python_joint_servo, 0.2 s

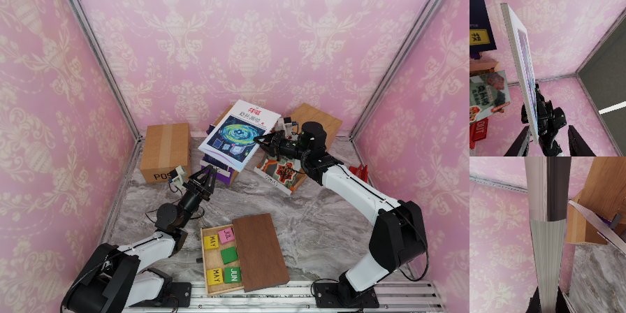R joints 23 95 75 10 -41 71, 411 -14 323, 44 89 -13, 14 -22 -97, 8. L joints -23 72 16 77 12 -95, 304 137 295, 75 -54 37, -30 22 93, 40. Camera -122 61 885, 63 0 -77, 0 -100 0
right.servo_j([0.398, 1.651, 1.314, 0.172, -0.711, 1.243])
right.gripper.move(0.008)
left.servo_j([-0.398, 1.249, 0.287, 1.352, 0.210, -1.658])
left.gripper.move(0.040)

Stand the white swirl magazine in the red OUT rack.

right.servo_j([0.395, 1.633, 1.305, 0.195, -0.730, 1.202])
right.gripper.move(0.000)
left.servo_j([-0.378, 1.118, 0.197, 1.176, 0.339, -1.554])
